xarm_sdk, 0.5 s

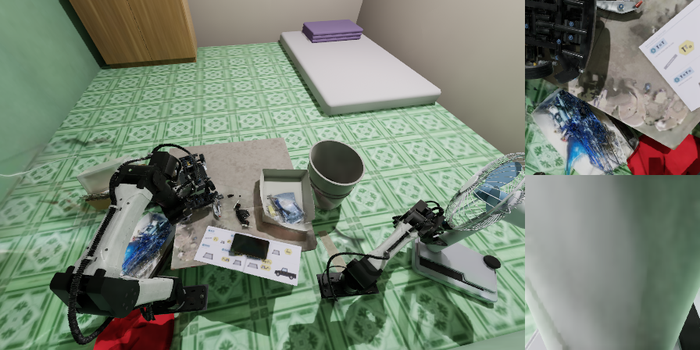R 161 -864 -89, -47 -86 -21, -88 48 1, 51. L 247 272 235, 20 -2 -98, -85 -51 -17, 93. Camera -117 8 849, 62 -4 -79, -8 -100 -1
right.set_servo_cartesian([160.6, -864.2, -89.3, 176.8, -78.0, -115.5])
right.set_gripper_position(459)
left.set_servo_cartesian([246.9, 271.5, 234.8, -170.3, -6.6, -60.3])
left.set_gripper_position(841)

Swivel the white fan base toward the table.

right.set_servo_cartesian([148.2, -840.3, -100.3, 171.3, -75.1, -89.9])
right.set_gripper_position(91)
left.set_servo_cartesian([246.8, 271.4, 235.0, -170.3, -6.7, -60.3])
left.set_gripper_position(846)
